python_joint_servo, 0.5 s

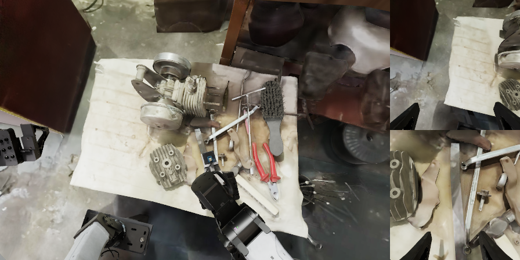R joints 53 74 38 -25 14 21, 213 -20 69, 48 23 -85, 46 -89 3, 61. L joints 54 70 90 -83 21 34, 195 395 298, 55 13 -83, 25 -97 1, 95. Camera 146 17 751, 28 6 -96, 21 -98 0
right.servo_j([0.918, 1.292, 0.671, -0.444, 0.252, 0.359])
right.gripper.move(0.061)
left.servo_j([0.945, 1.224, 1.572, -1.442, 0.373, 0.586])
left.gripper.move(0.095)

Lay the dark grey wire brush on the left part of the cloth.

right.servo_j([0.670, 1.215, 0.670, -0.429, 0.197, 0.144])
right.gripper.move(0.060)
